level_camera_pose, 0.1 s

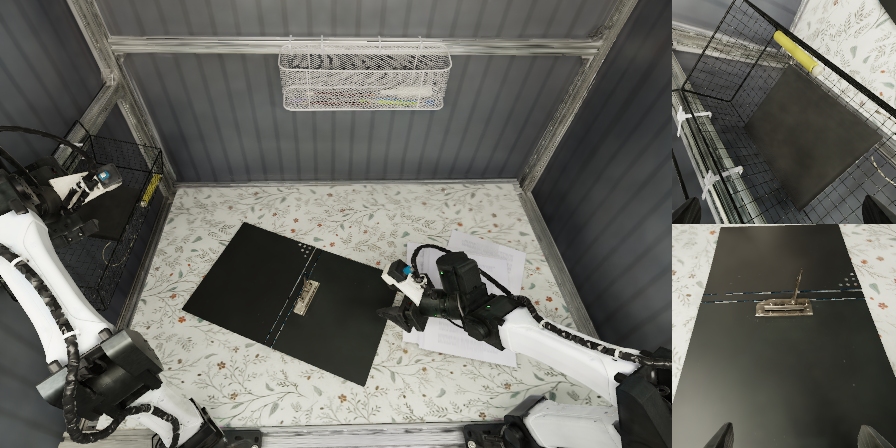R 115 736 382, -76 55 36, 43 0 90, 68. L -461 493 450, -13 68 72, 43 69 -58, 92. Camera 880, 0 78 63, 100 0 0
R529684346424555536543500590068 L385623362487568572543569442092

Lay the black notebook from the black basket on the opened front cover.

L384630362492566575527574438092
